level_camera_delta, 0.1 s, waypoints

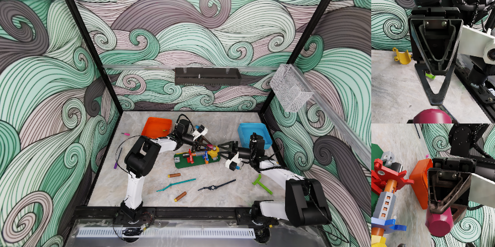R 186 704 414, -95 18 27, -10 -95 29, 49. L 136 712 436, 93 9 -35, -32 -26 -91, 31. Camera 887, 0 76 65, 100 -1 0

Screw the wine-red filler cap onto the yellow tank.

R472496522504504500501 L500500500500500500469
